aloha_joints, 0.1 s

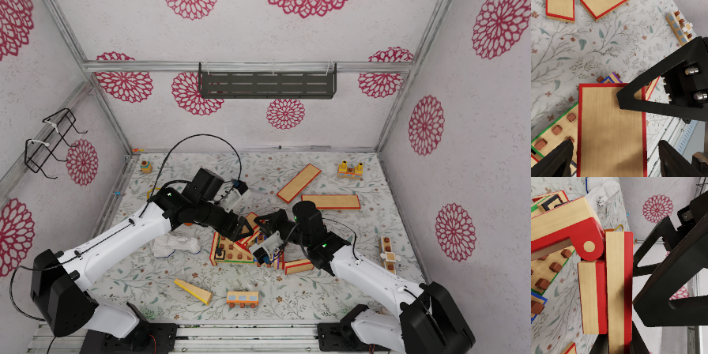R joints 35 69 37 7 -23 -95, 265 -36 194, 46 80 -38, 25 29 92, 15. L joints -39 86 75 -46 23 -6, 249 12 205, 15 -61 -78, -68 -63 37, 77. Camera -130 -65 890, 63 1 -77, 0 -100 -1
[-0.681, 1.507, 1.315, -0.807, 0.402, -0.112, 0.84, 0.613, 1.207, 0.652, 0.120, -0.402, -1.662, 0.17]

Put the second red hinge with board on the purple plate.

[-0.680, 1.504, 1.309, -0.809, 0.392, -0.115, 0.85, 0.612, 1.207, 0.666, 0.136, -0.403, -1.663, 0.00]
